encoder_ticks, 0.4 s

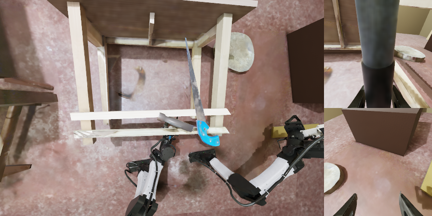R joints -60 91 90 -28 -6 5, 259 -628 330, 53 -70 -47, -83 -55 -12, 60. L joints -38 79 26 50 -15 -9, 343 7 209, 92 -39 -5, -38 -91 15, 35. Camera 463 147 944, -8 -11 -99, -11 -99 12
1369,3080,3076,1726,1982,2103,60,1617,2952,2341,2618,1881,1946,35

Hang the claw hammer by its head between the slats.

1369,3080,3076,1726,1982,2103,60,1714,2904,2306,2629,2171,1956,0
